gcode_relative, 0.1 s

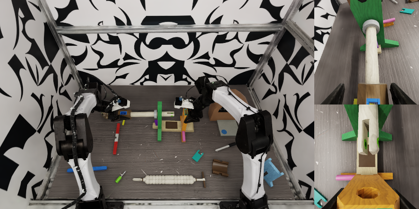R 412 -86 129, 3 50 -87, 100 -4 1, 68. L 424 212 151, 18 -81 -56, -95 0 -30, 69. Camera -126 59 882, 63 0 -78, 0 -100 0

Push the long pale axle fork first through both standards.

T1 G91 G1 X0.0 Y0.0 Z0.0 A0.0 B0.0 C0.0 S65.8
T2 G91 G1 X1.2 Y6.5 Z-1.5 A-1.2 B-0.1 C-0.4 S69.5
